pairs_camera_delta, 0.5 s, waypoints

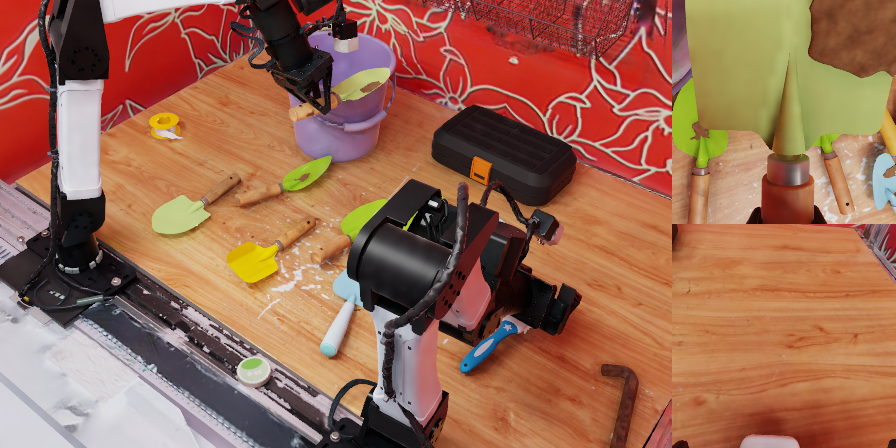R 300 89 1100, 70 -4 72, 67 39 -63, 92. L -26 -189 1209, 37 67 65, 61 35 -71, 21. Camera 856, 1 -75 -66

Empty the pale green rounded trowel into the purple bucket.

R: position x=+0 y=+0 z=+0 rotation rx=+0.0 ry=+0.0 rz=+0.0 | L: position x=+5 y=-51 z=+15 rotation rx=-15.2 ry=-15.9 rz=-15.8 grip=-11
